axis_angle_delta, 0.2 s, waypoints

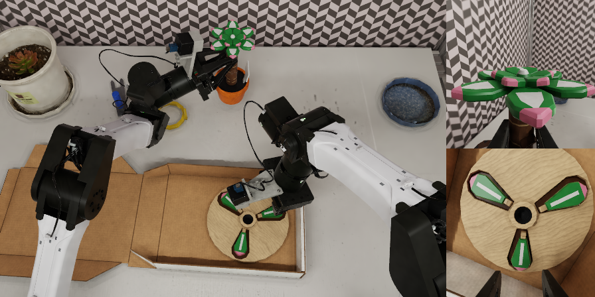R 284 -104 69, -14 18 -97, 94 33 -7, 40. L 560 -10 181, 42 -88 20, -91 -42 2, 26. Camera -1 -5 851, 46 1 -89, 1 -100 0

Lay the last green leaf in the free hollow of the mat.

right position: -0.4 -0.2 6.7; rotation: 0.75 -0.63 -0.20 0.3; gripper: 4.0
left rotation: -0.39 -0.60 0.70 0.1; gripper: 1.2
